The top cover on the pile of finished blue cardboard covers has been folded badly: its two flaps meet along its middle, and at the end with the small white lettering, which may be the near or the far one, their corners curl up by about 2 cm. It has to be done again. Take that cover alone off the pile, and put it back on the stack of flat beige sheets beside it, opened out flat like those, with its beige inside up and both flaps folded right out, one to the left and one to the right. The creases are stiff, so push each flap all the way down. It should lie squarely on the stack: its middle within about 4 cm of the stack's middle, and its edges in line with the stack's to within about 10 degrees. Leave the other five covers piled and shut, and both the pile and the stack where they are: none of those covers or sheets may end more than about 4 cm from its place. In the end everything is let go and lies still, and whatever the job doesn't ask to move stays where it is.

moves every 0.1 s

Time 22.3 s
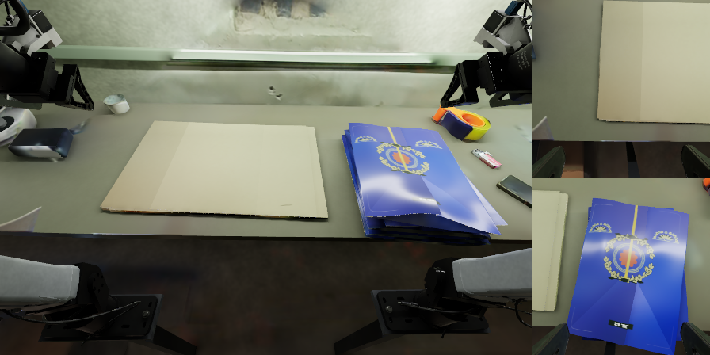C549 R593551348500586551600498503093 L408555345500589547600500500092

L514505503500500496460
L529509506499501491460
L540512507499500487479
L532508505500499489500
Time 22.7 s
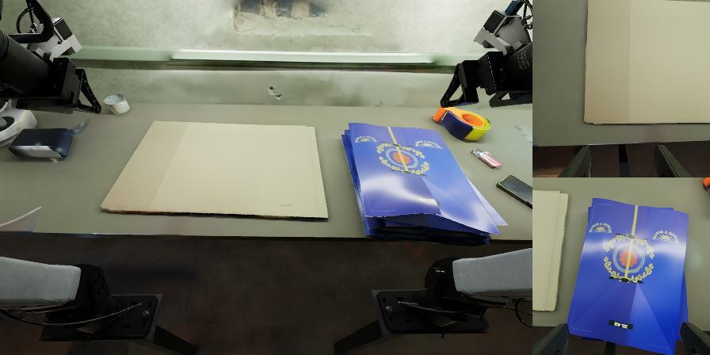C549 R593551348500586551600498503093 L415558346505589545600496498052

L534508504500498487500
L538507505501499486500
L545508505500499484500
L535504501500499487500
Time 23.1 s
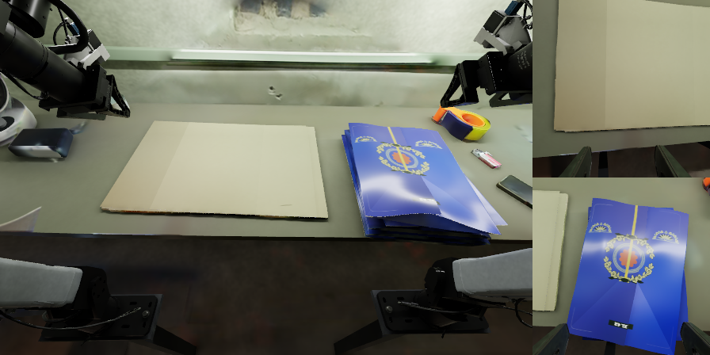C549 R593551348500586551600498503093 L427563350516588544599483497051

L535504501500498486500
L538505503501498485500
L545507503500499484500
L535504499499499487500
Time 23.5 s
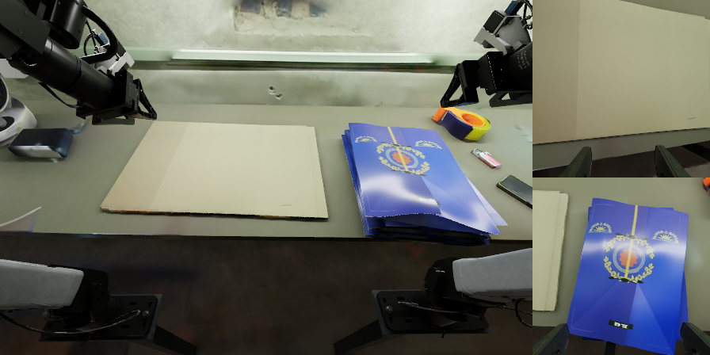C549 R593551348500586551600498503093 L439567352527586544596472497051

L534504499499499486500
L538505502499499485500
L545508501498500484500
L535505499498500487500
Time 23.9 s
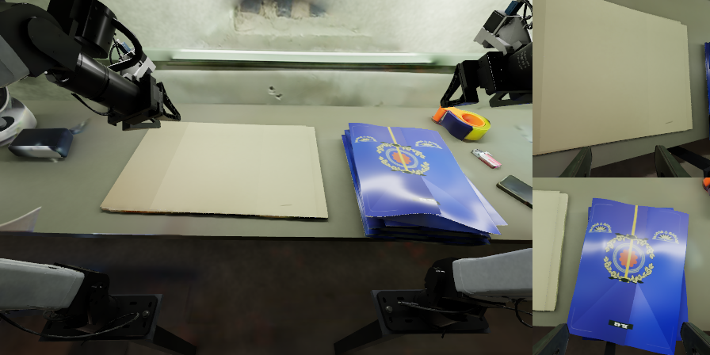C549 R593551348500586551600498503093 L450569355537581545592460496051

L534507500497499487500
L537509503497499486500
L544512502496500484500
L534512500495500487500
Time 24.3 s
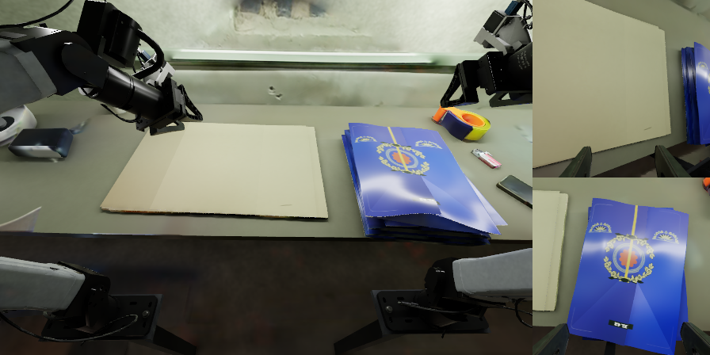C549 R593551348500586551600498503093 L460571357546575547586450495051

L534513500494500488500
L538512502495500487500
L544514502495501485500
L533514499494501489500
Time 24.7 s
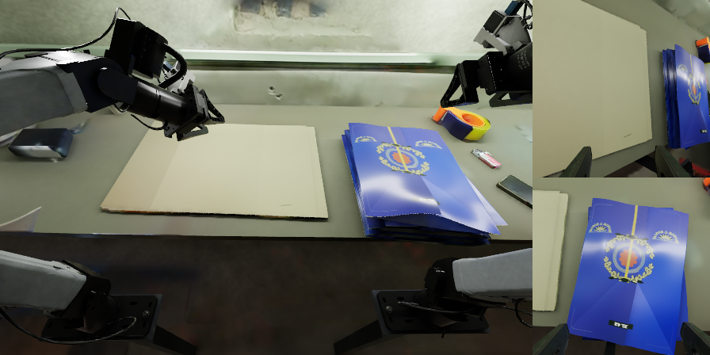C549 R593551348500586551600498503093 L472574359556569546579439494051

L533514499493501489500
L537512502495501487500
L544514502495502486500
L532515498493501489500
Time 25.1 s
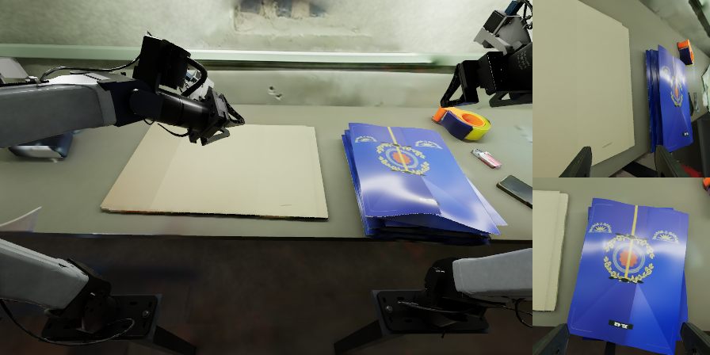C549 R593551348500586551600498503093 L484578362566561544570429494051

L532515498493501489500
L536513501495501488500
L543515501494502487500
L532516498493502490500
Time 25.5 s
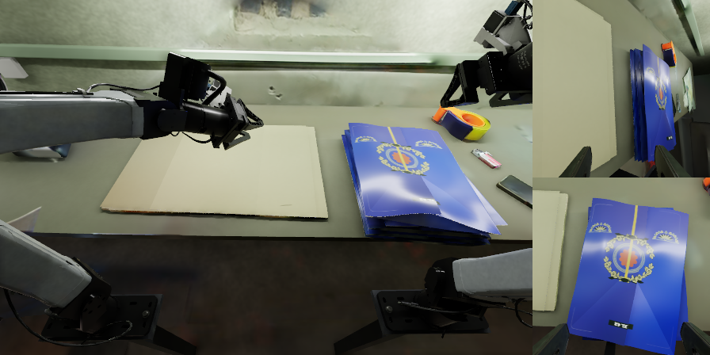C549 R593551348500586551600498503093 L495581365573553543561421494051

L532516498493502490500
L536514500495502488500
L543517500495502487500
L532519497493502491500
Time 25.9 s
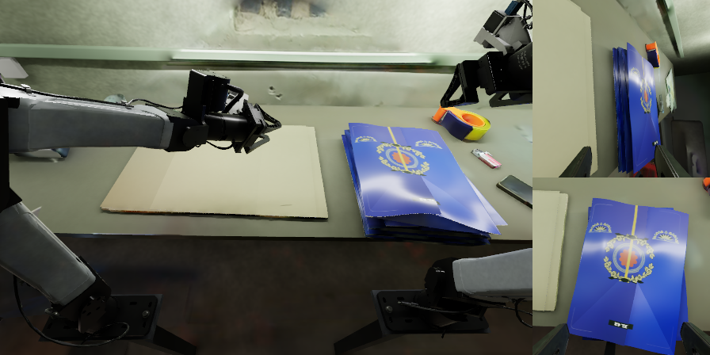C549 R593551348500586551600498503093 L507584367580543542550413493051

L531518498492502492500
L535514502494502489500
L543514503495502487500
L534510501495502490500
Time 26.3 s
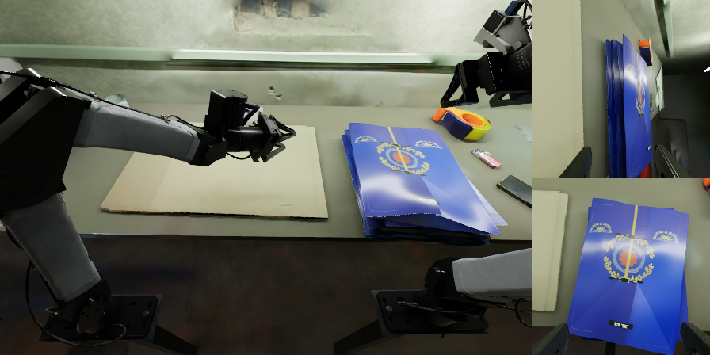C549 R593551348500586551600498503093 L516592368584536540541409497051

L535505502496502489500
L540496506499501486500
L547499507499502485500
L536502504497502490500
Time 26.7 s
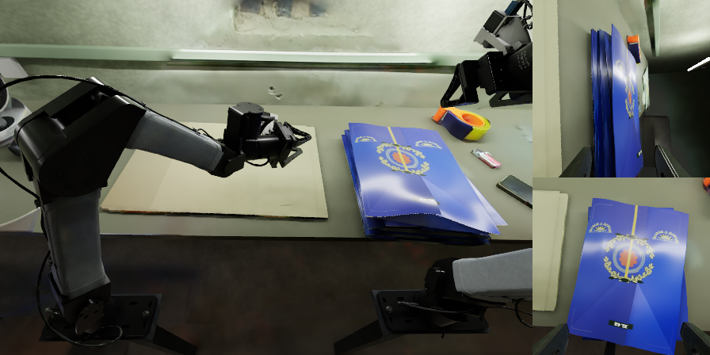C549 R593551348500586551600498503093 L528595369589526537529404497051

L535504504497501489500
L539499506499501486500
L544502506499501486500
L535506503497501490500
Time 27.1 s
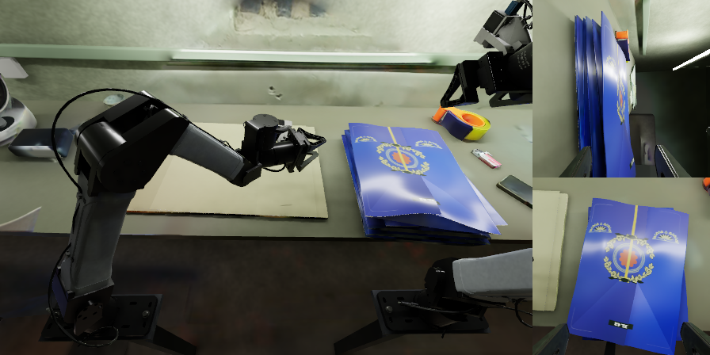C549 R593551348500586551600498503093 L538598370592516536518402497051

L529505502497500491500
L526499503499500490500
L526498502500500490500
L523501500499500492500
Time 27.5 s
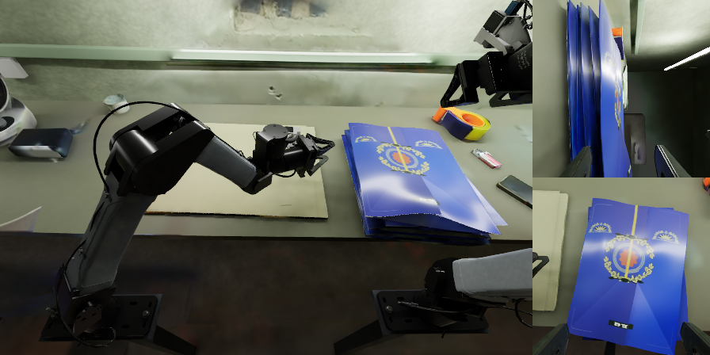C549 R593551348500586551600498503093 L545601371593508535510400498051

L520501500499500494500
L517497500499500494500
L516495501500500494500
L515495501501500494500
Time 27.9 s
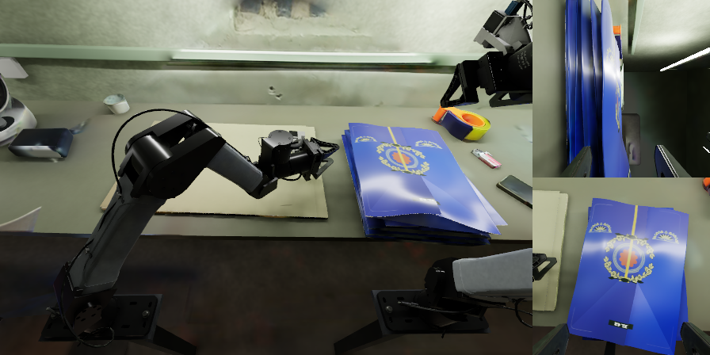C549 R593551348500586551600498503093 L548603371593505535506400500051

L515497500501500495500
L515498499500500495500
L513496499500500496500
L510494500501500496500
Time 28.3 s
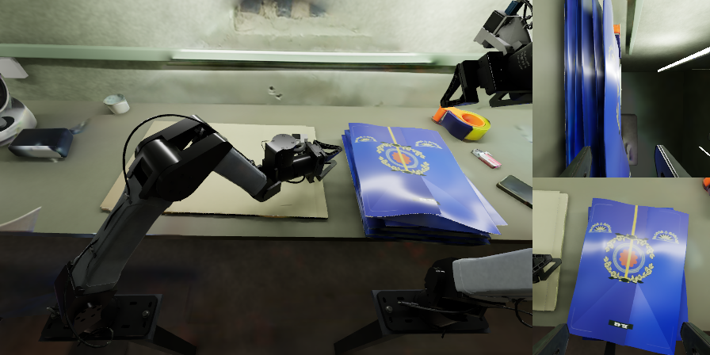C549 R593551348500586551600498503093 L551605370593503535504400500051

L508492501501500497500
L508492501501500497500
L508493501
L507494500
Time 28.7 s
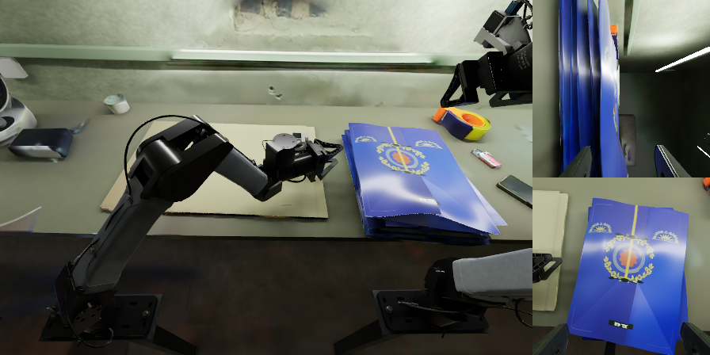C549 R593551348500586551600498503093 L551603371593502536502400500051

L506496499
L504498499
L502499500
hold
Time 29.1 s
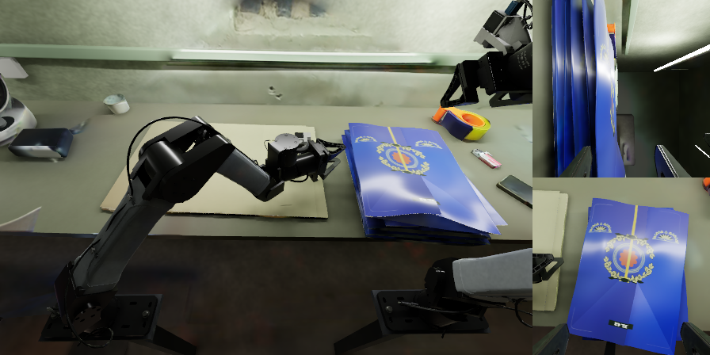C549 R593551348500586551600498503093 L553603370594501535501400500051

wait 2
L511506499
L521512497
L524512495
L521510494
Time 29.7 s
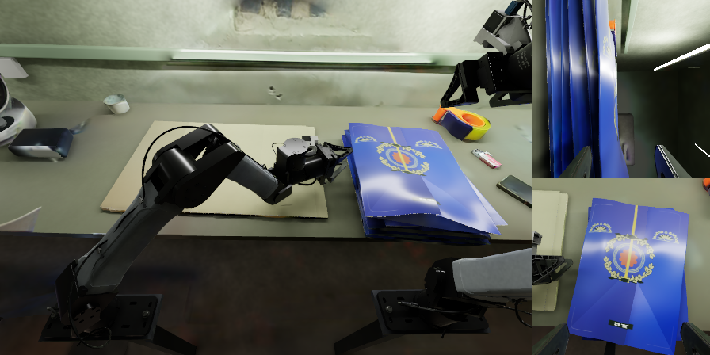C549 R593551348500586551600498503093 L559606369594500535500400499051

L517503497
L516498500
L516500500
L516503498
